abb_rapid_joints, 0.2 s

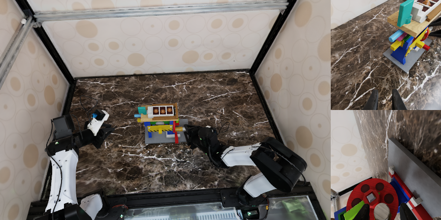R joints 39 88 22 40 9 109, 313 -87 77, 79 43 -45, -50 2 -87, 37. L joints 16 62 47 -40 50 48, 279 252 201, 57 -63 -53, -74 -67 0, 19. Camera -113 46 927, 54 -4 -84, -7 -100 0
T_ROB_R: MoveAbsJ [39.1,88.1,22.0,39.6,9.1,108.6], vmax, fine, tool0;
T_ROB_R: g_MoveTo 37.4;
T_ROB_L: MoveAbsJ [15.9,62.1,47.3,-40.3,50.0,47.7], vmax, fine, tool0;
T_ROB_L: g_MoveTo 19.4;

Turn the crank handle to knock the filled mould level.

T_ROB_R: MoveAbsJ [38.9,88.4,21.9,39.7,8.7,108.3], vmax, fine, tool0;
T_ROB_R: g_MoveTo 37.5;
T_ROB_L: g_MoveTo 18.9;
